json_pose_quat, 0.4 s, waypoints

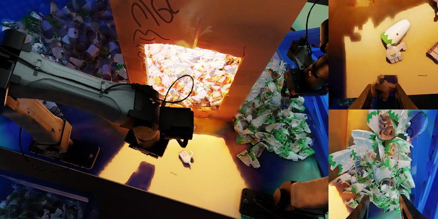R 300 -278 136, 14 8 -99, 37 -93 -2, 45. L 61 64 66, 0 1 -100, -12 -99 -1, 34. Camera -113 -30 717, 41 12 -90, 27 -96 0
{"right": {"position": [0.300, -0.278, 0.136], "rotation": [0.025, -0.979, -0.188, -0.075], "gripper": 0.045}, "left": {"position": [0.061, 0.064, 0.066], "rotation": [0.007, -0.998, 0.061, 0.002], "gripper": 0.034}}

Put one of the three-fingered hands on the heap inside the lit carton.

{"right": {"position": [0.296, -0.280, 0.143], "rotation": [0.027, -0.980, -0.188, -0.065]}, "left": {"position": [0.061, 0.061, 0.088], "rotation": [0.008, -0.998, 0.065, 0.002], "gripper": 0.029}}
